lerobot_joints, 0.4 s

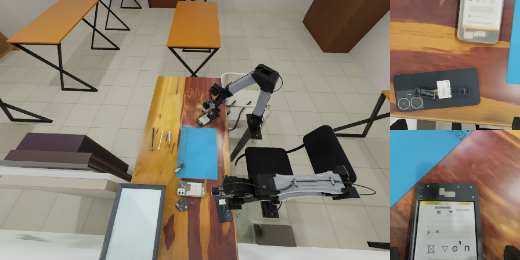R joints -28 98 44 -13 -38 -61, 340 -292 37, 56 40 -73, 64 -77 7, 92. L joints 2 67 49 -51 -1 -3, 254 243 129, 36 4 -93, 9 -100 0, 92. Camera 399 325 881, 2 -50 -87, -100 -5 0
{"right_j1.pos": -28.0, "right_j2.pos": 97.9, "right_j3.pos": 44.2, "right_j4.pos": -13.4, "right_j5.pos": -37.8, "right_j6.pos": -60.9, "right_grip.pos": 100, "left_j1.pos": 2.2, "left_j2.pos": 66.6, "left_j3.pos": 49.0, "left_j4.pos": -51.1, "left_j5.pos": -1.2, "left_j6.pos": -2.9, "left_grip.pos": 99}

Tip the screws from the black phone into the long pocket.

{"right_j1.pos": -28.1, "right_j2.pos": 102.4, "right_j3.pos": 44.3, "right_j4.pos": -13.1, "right_j5.pos": -37.2, "right_j6.pos": -60.6, "right_grip.pos": 100, "left_j1.pos": 2.2, "left_j2.pos": 66.6, "left_j3.pos": 49.0, "left_j4.pos": -51.1, "left_j5.pos": -1.2, "left_j6.pos": -2.9, "left_grip.pos": 100}
